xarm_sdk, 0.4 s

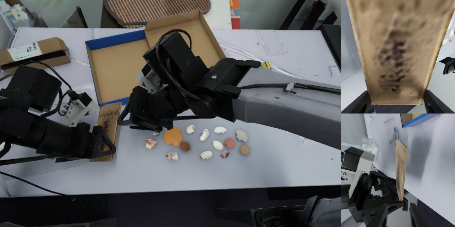R 242 91 149, -2 74 -67, -2 -67 -74, 33. L 194 167 96, -5 -52 -86, -9 -85 52, 74. Camera 67 23 560, 42 -6 -91, -7 -100 4
right.set_servo_cartesian([241.7, 90.8, 148.9, -131.9, 1.6, 0.3])
right.set_gripper_position(305)
left.set_servo_cartesian([194.0, 166.8, 96.4, 148.8, -0.3, -5.6])
left.set_gripper_position(686)

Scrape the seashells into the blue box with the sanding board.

right.set_servo_cartesian([247.6, 96.7, 153.4, -130.7, 0.4, -0.3])
right.set_gripper_position(298)
left.set_servo_cartesian([193.1, 161.8, 116.6, 140.5, 0.5, -0.6])
left.set_gripper_position(553)
